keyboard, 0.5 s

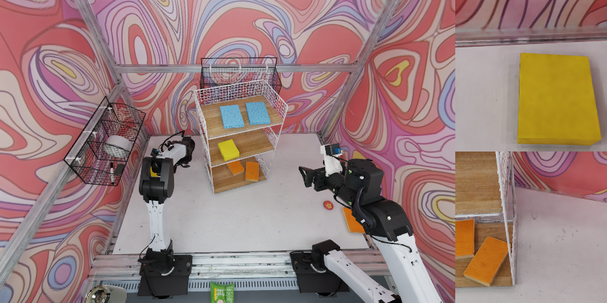R 293 530 373, -23 42 88, 97 0 26, 91. L -344 792 558, -82 57 10, 7 -7 100, 90. Camera 884, 0 77 64, 100 0 0

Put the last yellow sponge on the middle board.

-
